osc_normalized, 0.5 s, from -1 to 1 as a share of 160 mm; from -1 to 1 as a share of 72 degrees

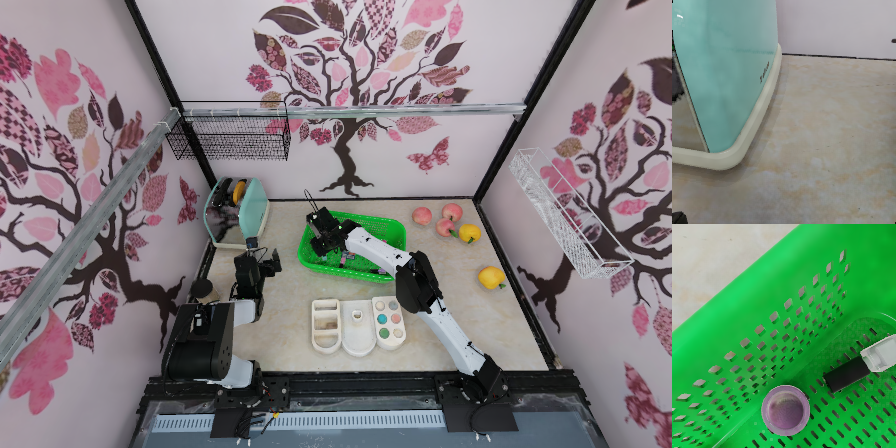R 458 125 68, 44 33 -84, 60 -80 0, 37. L 392 322 118, 94 9 -32, 10 -100 0, 94. Camera -132 65 887, 64 0 -76, -1 -100 -1

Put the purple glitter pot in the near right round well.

[0.032, 0.023, -0.143, -0.004, 0.004, -0.013, 0.24, 0.000, 0.000, 0.000, 0.000, 0.000, 0.000, -1.00]
